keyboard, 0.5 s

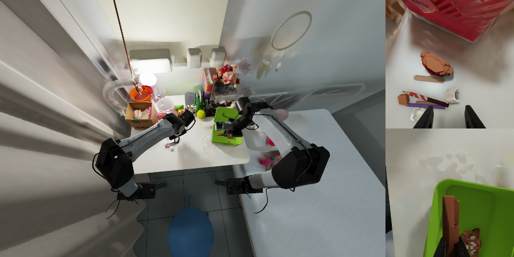R 206 602 240, -34 93 -10, -4 9 100, 13. L -99 644 262, -19 95 26, 88 5 48, 36. Camera 730, 2 91 42, 100 -2 0

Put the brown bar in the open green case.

R> d1 r1 s1 x13 L> d1 f12 s10 q1 l1
